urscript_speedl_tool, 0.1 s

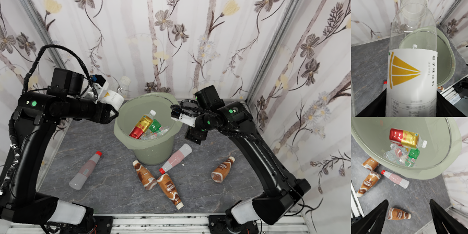R 71 564 417, -38 83 41, 31 -30 90, 77. L -237 489 429, 35 75 56, 91 -13 -39, 64. Camera 869, 2 77 64, 100 -2 0

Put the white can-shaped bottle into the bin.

speedl(in_tool([-0.121, -0.068, 0.111, 0.20, 0.03, -1.08]), a=5) # right
rq_move(36) # right
speedl(in_tool([0.008, 0.164, 0.161, -0.07, -0.16, 0.43]), a=5) # left
rq_move(187) # left
